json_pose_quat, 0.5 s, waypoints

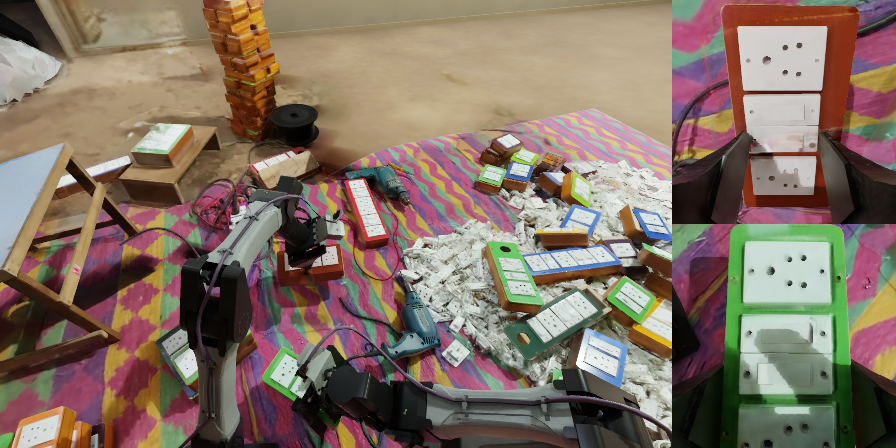R 112 58 90, 44 74 -50, 86 -51 1, 81. L 438 77 126, 16 -47 -87, -99 -10 -13, 57. Camera -112 1 816, 70 0 -72, -2 -100 -2
{"right": {"position": [0.112, 0.058, 0.090], "rotation": [0.246, -0.751, -0.430, -0.436], "gripper": 0.081}, "left": {"position": [0.438, 0.077, 0.126], "rotation": [0.120, 0.705, -0.661, 0.227], "gripper": 0.057}}

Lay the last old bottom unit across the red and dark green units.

{"right": {"position": [0.112, 0.058, 0.091], "gripper": 0.065}, "left": {"position": [0.405, 0.125, 0.221], "rotation": [0.061, 0.708, -0.627, 0.318], "gripper": 0.016}}
